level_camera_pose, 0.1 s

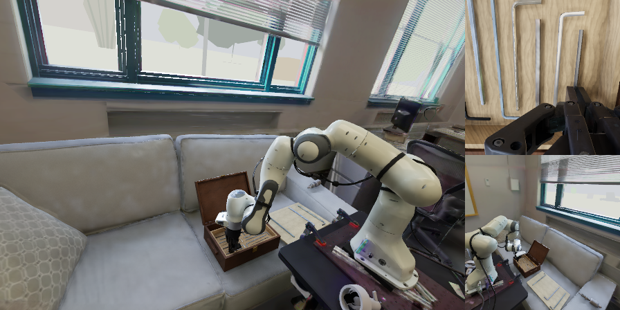R 139 916 806, 8 100 -4, 47 -7 -88, 4. Camera 991, 7 43 90, 99 -16 0
R535729452508600496547493412004

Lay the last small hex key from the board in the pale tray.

R535729452508600496547492412000
